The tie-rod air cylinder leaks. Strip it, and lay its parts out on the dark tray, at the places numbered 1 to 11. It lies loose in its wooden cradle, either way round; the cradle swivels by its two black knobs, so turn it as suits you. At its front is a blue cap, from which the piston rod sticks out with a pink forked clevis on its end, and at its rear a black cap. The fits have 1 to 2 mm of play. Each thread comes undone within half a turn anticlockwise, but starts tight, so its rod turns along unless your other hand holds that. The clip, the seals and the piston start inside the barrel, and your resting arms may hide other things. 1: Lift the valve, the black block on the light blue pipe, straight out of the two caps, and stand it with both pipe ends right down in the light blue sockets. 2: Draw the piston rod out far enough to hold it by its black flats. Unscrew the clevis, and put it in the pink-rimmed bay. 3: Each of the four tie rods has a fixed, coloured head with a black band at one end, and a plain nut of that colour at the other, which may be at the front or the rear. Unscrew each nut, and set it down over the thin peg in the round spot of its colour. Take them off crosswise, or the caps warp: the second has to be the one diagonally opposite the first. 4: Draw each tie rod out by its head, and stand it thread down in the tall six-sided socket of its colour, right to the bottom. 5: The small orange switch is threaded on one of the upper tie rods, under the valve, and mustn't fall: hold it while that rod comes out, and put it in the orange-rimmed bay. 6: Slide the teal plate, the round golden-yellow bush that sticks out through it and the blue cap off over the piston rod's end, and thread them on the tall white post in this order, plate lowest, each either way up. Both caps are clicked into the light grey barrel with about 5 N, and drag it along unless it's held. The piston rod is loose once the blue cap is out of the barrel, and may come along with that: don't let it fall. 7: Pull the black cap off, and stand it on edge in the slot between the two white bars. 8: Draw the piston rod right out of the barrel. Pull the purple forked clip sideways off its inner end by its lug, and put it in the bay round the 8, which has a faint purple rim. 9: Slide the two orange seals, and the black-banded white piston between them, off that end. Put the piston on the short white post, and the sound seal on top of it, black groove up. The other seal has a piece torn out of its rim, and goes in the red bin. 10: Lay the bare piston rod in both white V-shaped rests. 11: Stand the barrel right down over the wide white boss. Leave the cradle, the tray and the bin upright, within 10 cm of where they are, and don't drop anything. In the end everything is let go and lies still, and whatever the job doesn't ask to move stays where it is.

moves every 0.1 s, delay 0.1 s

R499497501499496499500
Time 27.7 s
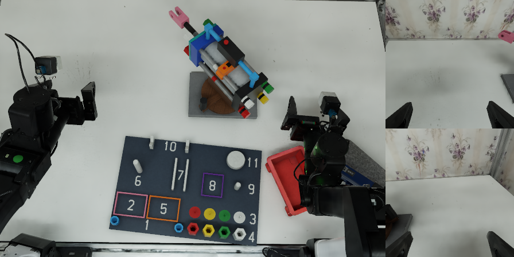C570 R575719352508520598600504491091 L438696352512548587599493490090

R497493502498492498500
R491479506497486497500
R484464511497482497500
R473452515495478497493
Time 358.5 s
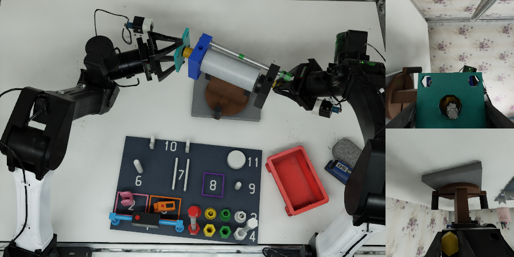C570 R555717361436571529457499410017 L499708379597498524498400499079

L497500502
L497500502
L498499501
hold
hold
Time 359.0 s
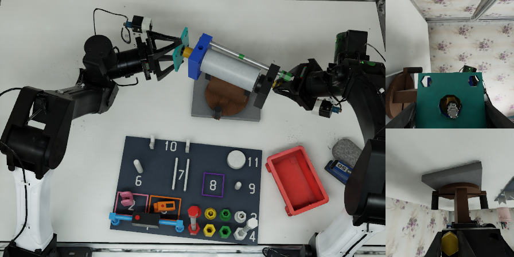C570 R555717361436571529457499410017 L498708380597498524498400499079

hold
L495499502
L489499505
L484499507
L482501508
L488502505
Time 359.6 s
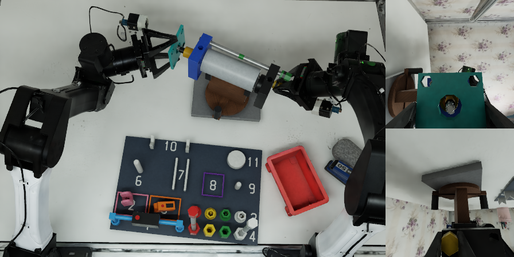C570 R555717361436571529457499410017 L495707381597497524498400499079

L492502503
L493502502
L492501502
L493501502
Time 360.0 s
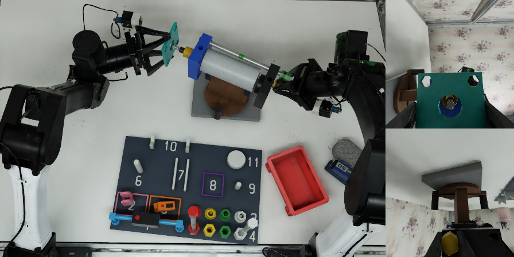C570 R555717361436571529457499410017 L491708383597497524497400498079

L493502502
L494502502
L494502503
L492502504
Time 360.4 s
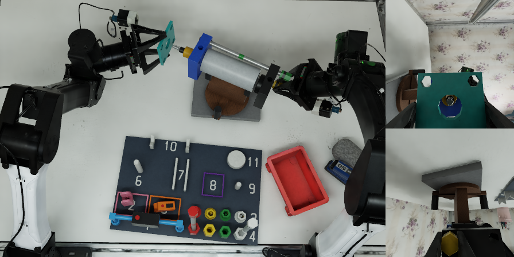C570 R555717361436571529457499410017 L489708384597497524497400498079

L494502503
L497502501
L500502500
L501502499
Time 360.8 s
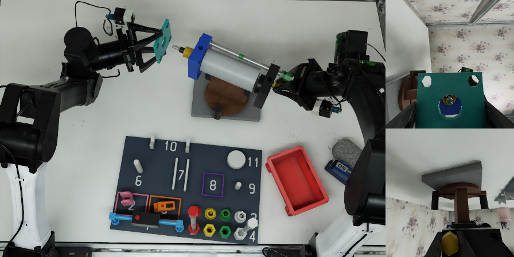C570 R555717361436571529457499410017 L487707385597497524497400498079

L501502500
L501502500
L501502500
hold
hold
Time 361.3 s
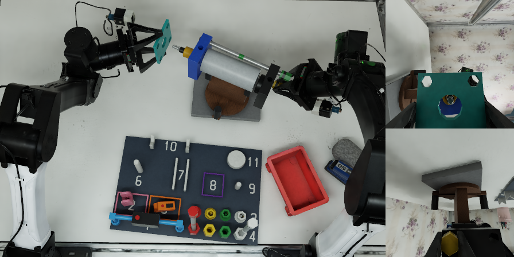C570 R555717361436571529457499410017 L487708385597497524498400499079

hold
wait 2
L497497501504499503490
L493496501508498506490
L490494496514497511490
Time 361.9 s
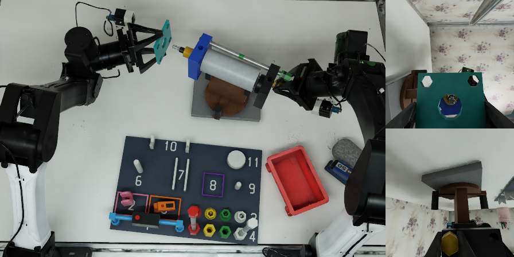C570 R555717361436571529457499410017 L487709385597499524499400499079

L487489492519497514490
L487485483523497516490
L488485476525498518490
L491492469525499519490
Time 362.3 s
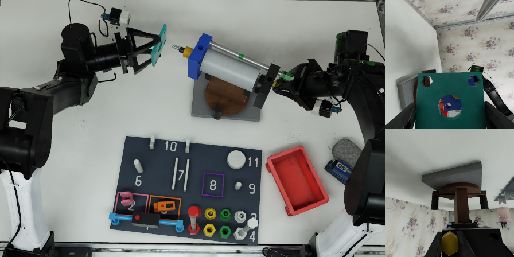C570 R555717361436571529457499410017 L484709383596507526511402486079

L493499465524500520490
L494502460523502521490
L495503457523504521490
L494502456523506521490
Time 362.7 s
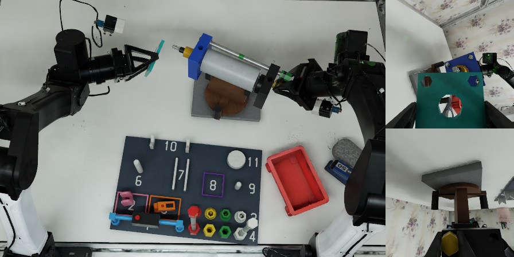C570 R555717361436571529457499410017 L481709373594518528527410466079

L496503454523507521490
L496505452521508521490
L496507451520509521490
L495506451520511521490
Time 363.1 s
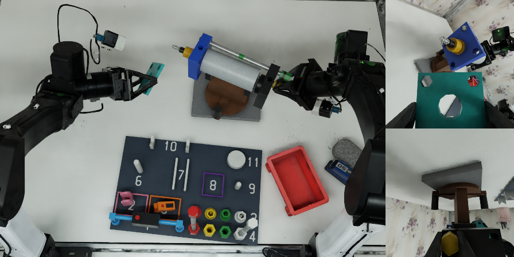C570 R555717361436571529457499410017 L480710360592530527540425447079

L494506451520512521490
L493507451518513520490
L493508450517514520490
L493508451516516519490
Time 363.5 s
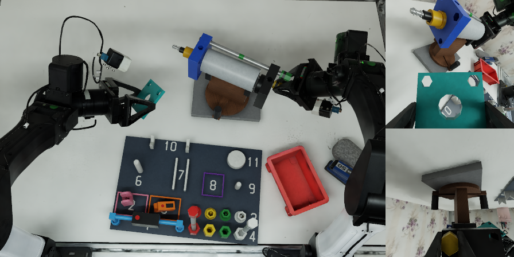C570 R555717361436571529457499410017 L478710348588541524545444430079

L492509451515517519490
L492509452515518519490
L491510452514519518490
L492510454513520517490
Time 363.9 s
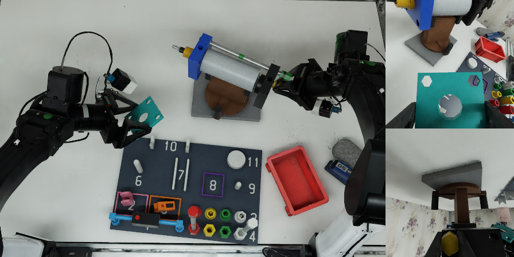C570 R555717361436571529457499410017 L476711336583552518541464416079

L491511455512520517490
L491511458511521516490
L491510461511522515490
L493507470508517511490
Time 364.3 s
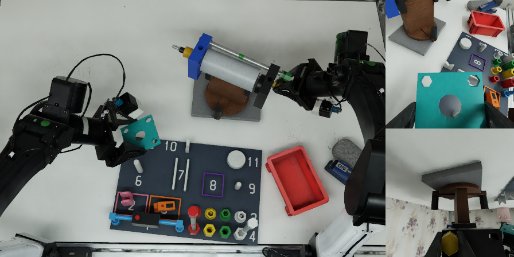C570 R555717361436571529457499410017 L474713326577562510528481406079

L494505475508517510490
L495502479508517509490
L496500482508516507490
L497501483507516506490
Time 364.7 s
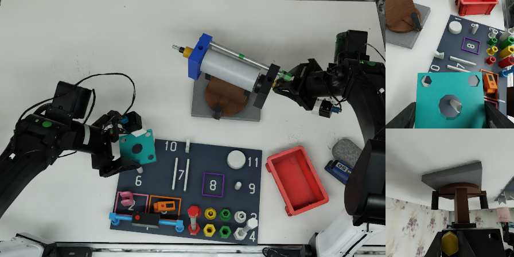C570 R555717361436571529457499410017 L473716321572570503514490402079

L497505484506516506490
L497506485505516507490
L497505487503512505490
L497506488503512505490
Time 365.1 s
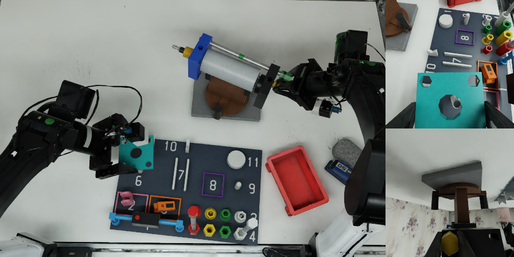C570 R555717361436571529457499410017 L472717318568573499501497400079

L498507488503513504490
L499505490502511504490
L499503491500508502490
L498500491500505501490
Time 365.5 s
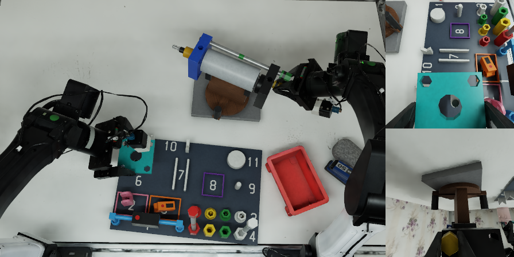C570 R555717361436571529457499410017 L472719318565576495491501400079

L498499492499503500490
L498499492
L499499492
L499499493
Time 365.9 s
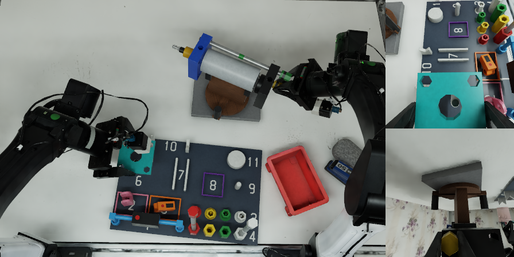C570 R555717361436571529457499410017 L472719317564576494489502401079

L499498495
L500498496
L501498497
L501498498
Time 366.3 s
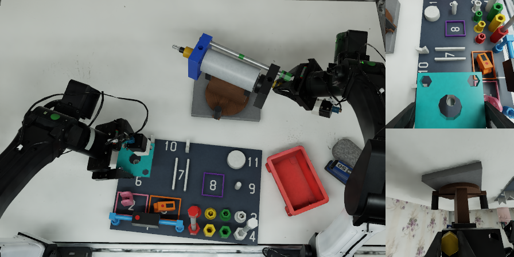C570 R555717361436571529457499410017 L471719316564577492488500401079

L501498499
L501498499
hold
hold
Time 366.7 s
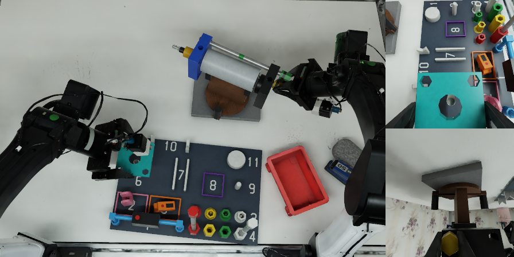C570 R555717361436571529457499410017 L471719316564577493488501401079

hold
L500502498499500501490
L500504498500500502490
L499506498500500504490
L498507498500500505490
L496509500500499506490
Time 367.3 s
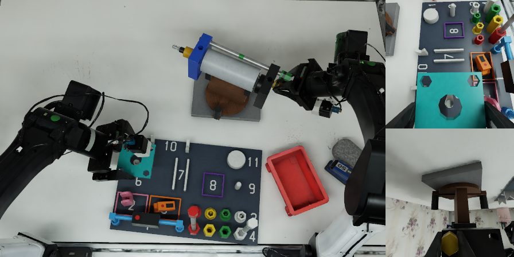C570 R555717361436571529457499410017 L472719315564576492487501401079

L495510501500499507490
L495509501500499506490
L495508501500499505490
L495508501500498504490
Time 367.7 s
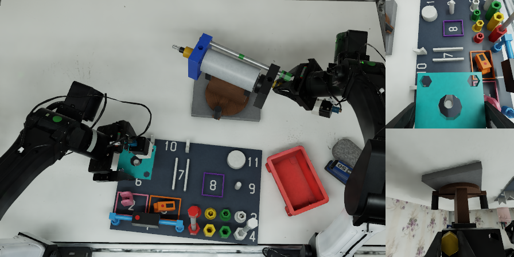C570 R555717361436571529457499410017 L472719315562578492486501401079

L496507501500498504490
L496507501500498504490
L497505502500499503490
L498503501
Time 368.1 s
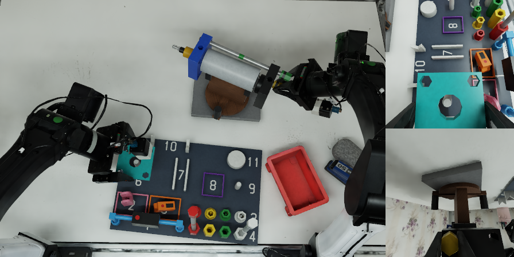C570 R555717361436571529457499410017 L471721315560579493487500401079

L499502501
hold
hold
hold
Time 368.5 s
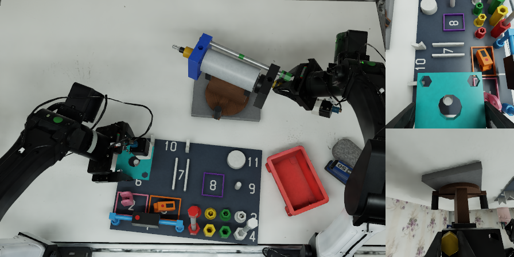C570 R555717361436571529457499410017 L471721315559580493488501401079

L500502501
L499504502
L499503502
L500502502
L501503501
L501505501
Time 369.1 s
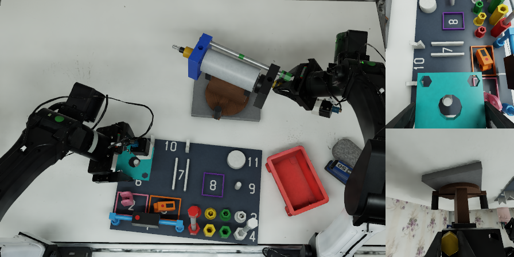C570 R555717361436571529457499410017 L471722315559580492488499401079

L500508501
L500509501
L500509502
L501508503
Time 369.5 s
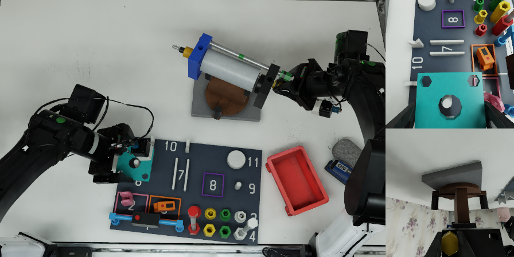C570 R555717361436571529457499410017 L471724315559581492488499401079

L501506503
L501503502
L500501502
hold
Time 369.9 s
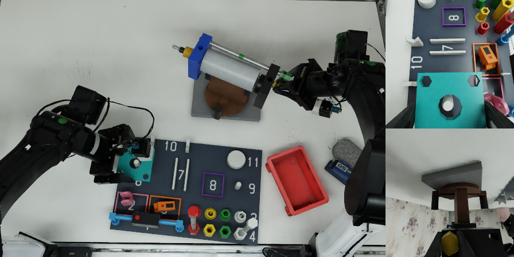C570 R555717361436571529457499410017 L471726315559580492488499401079

hold
hold
L500513500
L500525500
L500532500
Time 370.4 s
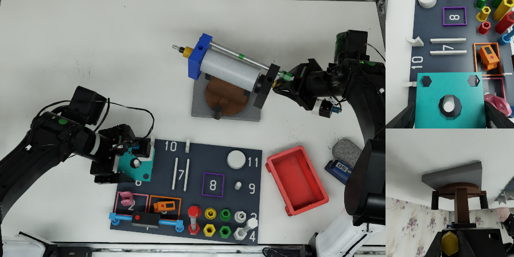C570 R555717361436571529457499410017 L471728315559580492488499401079

L501528503
L502521505503500499490
L502512505504500499490
L502510505503500499490
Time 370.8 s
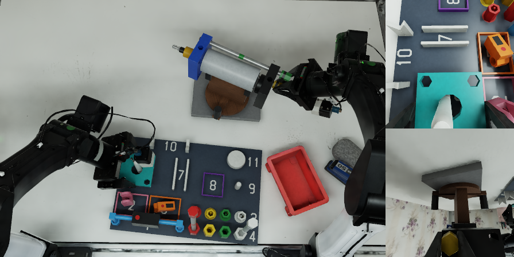C570 R555717361436571529457499410017 L470737314559581491488498401079

L502509505
L501510504
L500510502
L500509502
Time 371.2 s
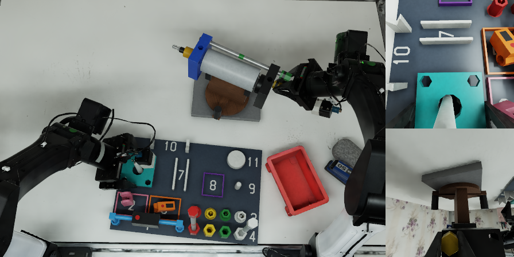C570 R555717361436571529457499410017 L471740315559580492488499401079

L500509502
L501509502
L501507502
L501504502
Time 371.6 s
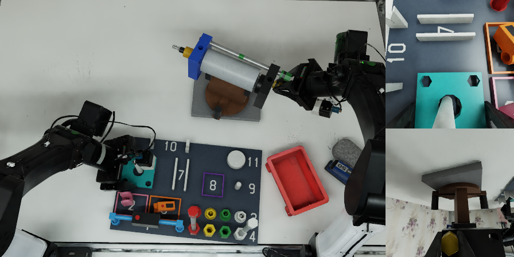C570 R555717361436571529457499410017 L471743315559580492488500401079

L500502502
hold
hold
hold
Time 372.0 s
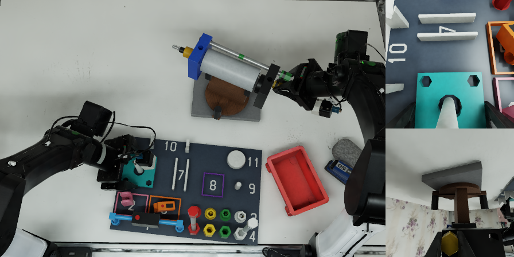C570 R555717361436571529457499410017 L471743315559580493487501401079

hold
L499501500500500500514
L499501500500500500513
L500501500500500500512
L499501498
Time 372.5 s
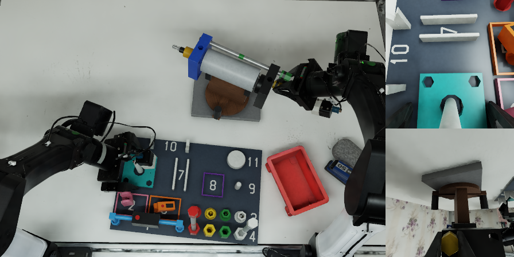C570 R555717361436571529457499410017 L471743316560580494488501401089

L499502498
L499502498
L494491498
L490480499
L486469500
L486459503
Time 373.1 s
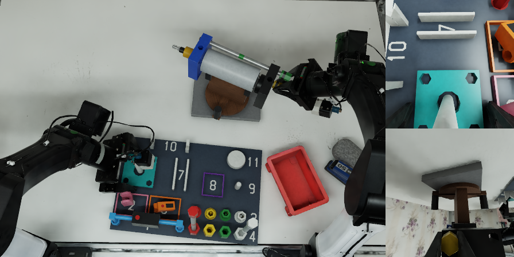C570 R555717361436571529457499410017 L469743315559580492488499401090

L491461505499498497500
L496468503495496495500
L501473502489493493500
L506472504485490490500
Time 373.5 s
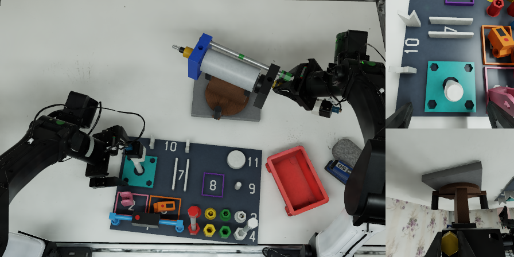C570 R555717361436571529457499410017 L466735316559580492492496400090

L512469510482487488500
L515468512480485487500
L518467515479484486500
L519465517479483486500
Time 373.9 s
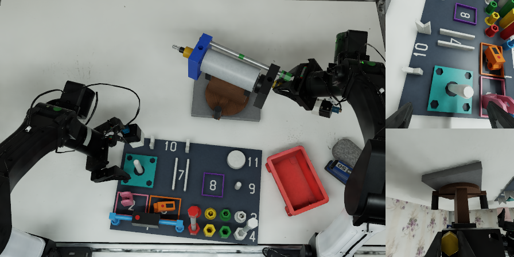C570 R555717361436571529457499410017 L467730319565575487503480402090

L520465520479482486500
L520465521479482486500
L520465524479482487489
L519465526479482487489
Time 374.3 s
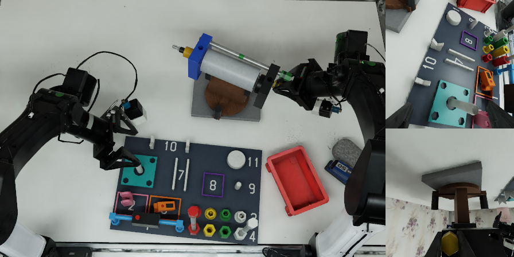C570 R555717361436571529457499410017 L472724325574566484516461409088

L518465529479481487488
L517465530479481487494
L516466533480481488487
L515467536481481488490
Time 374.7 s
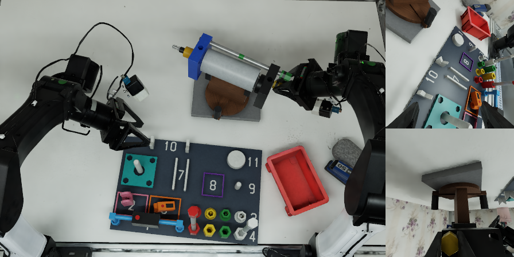C570 R555717361436571529457499410017 L477718332581557485528441424072

L513467537481482488489
L512468538481482488494
L510469539481482489491
L510470539481482489494
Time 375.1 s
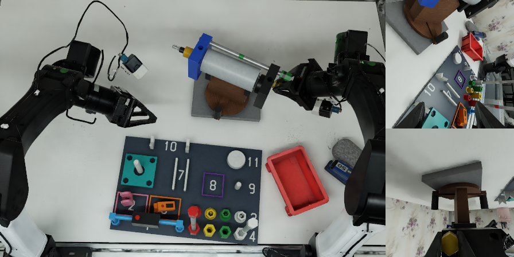C570 R555717361436571529457499410017 L481714341586550490537425445058

L509471540481482489500
L508472541482483490500
L507473542482483490500
L507473542482483490500
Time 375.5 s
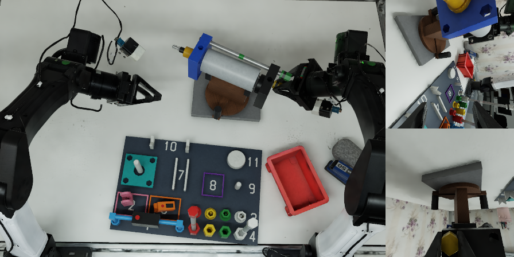C570 R555717361436571529457499410017 L483711350589545495541415467054

L507475540482483490500
L507475540482484490500
L508476539482485491500
L508477537483486491500
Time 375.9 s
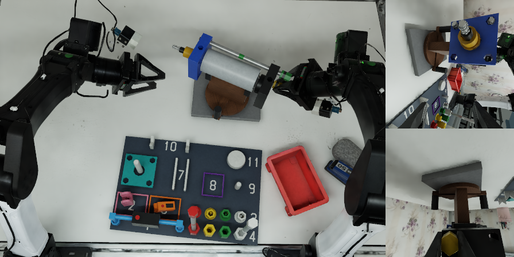C570 R555717361436571529457499410017 L486709361591540503540409497054

L506478527489489492500
L506480523489490493500
L507481522490491494500
L507483522491491494500
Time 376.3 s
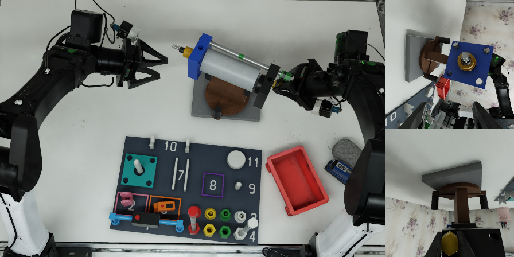C570 R555717361436571529457499410017 L487708368593537507535408518054

L505484519495493496500
L505484517496493496500
L506483517496493496500
L507484518495492496500
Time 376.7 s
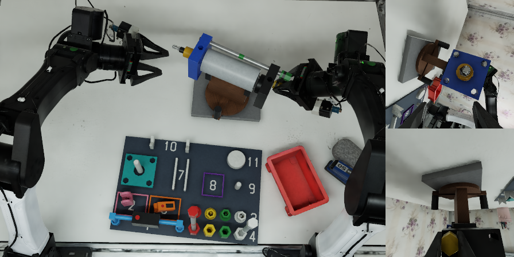C570 R555717361436571529457499410017 L488708371593536510531411532054

L508484516496493496500
L509484515495493496500
L509484514495493495500
L507484512497494496500
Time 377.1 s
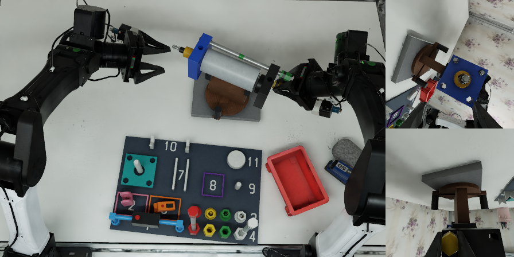C570 R555717361436571529457499410017 L489708373593535512527414544054

L505485511501496497500
L504486509503498498500
L503487507504499498500
L503487507505499498500
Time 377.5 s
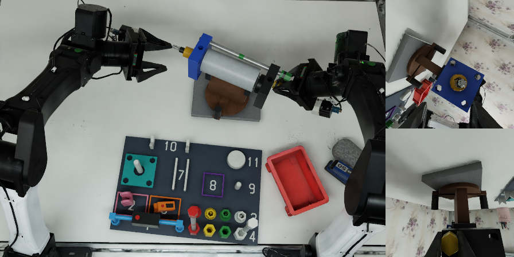C570 R555717361436571529457499410017 L490707375593535514524417550054

L503487507505500499500
L503488506505500499500
L503490504504500499500
L502494502503500499500
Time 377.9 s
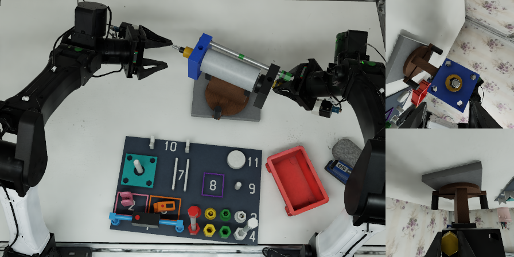C570 R555717361436571529457499410017 L491705376593533515523415548054

L500496501
L500498500
hold
hold
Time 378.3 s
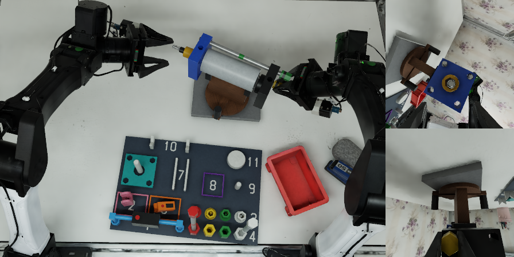C570 R555717361436571529457499410017 L491705376593532516522414546054

L504501501499500501500
L508502503
L513504504498500501500
L515507505496499502500
L510510504495499502500
L504509503496499501500
